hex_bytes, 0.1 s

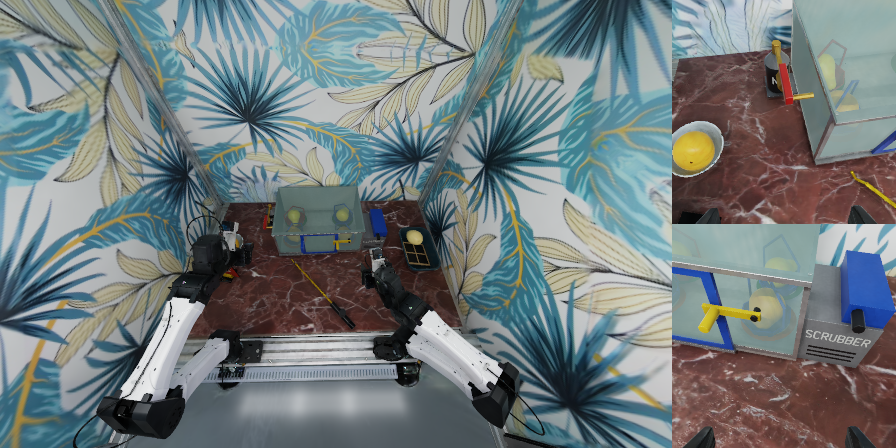R 155 724 362, -18 45 87, 97 -5 22, 69. L -314 653 395, 7 55 83, 100 0 -9, 69. Camera 923, 2 80 60, 100 -3 0

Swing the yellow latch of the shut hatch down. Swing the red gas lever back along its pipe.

80D81B7E580A7F48354268018057FF7FD7F4800440
